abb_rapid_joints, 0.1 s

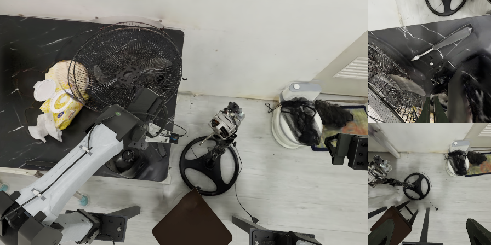R joints -12 77 98 -84 -7 -12, 277 -349 312, 47 3 -88, 3 -100 -2, 92. L joints -29 96 78 -63 -10 69, 308 170 135, 22 7 -97, -97 13 -21, 6. Camera 134 23 820, 30 3 -95, 9 -100 0
T_ROB_R: MoveAbsJ [-12.3,77.2,97.8,-83.6,-7.1,-12.0], vmax, fine, tool0;
T_ROB_R: g_MoveTo 92.2;
T_ROB_L: MoveAbsJ [-29.4,95.6,77.7,-62.7,-9.7,68.8], vmax, fine, tool0;
T_ROB_L: g_MoveTo 6.1;

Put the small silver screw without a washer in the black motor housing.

T_ROB_L: MoveAbsJ [-27.2,89.0,76.8,-65.2,-8.0,56.2], vmax, fine, tool0;
T_ROB_L: g_MoveTo 3.4;
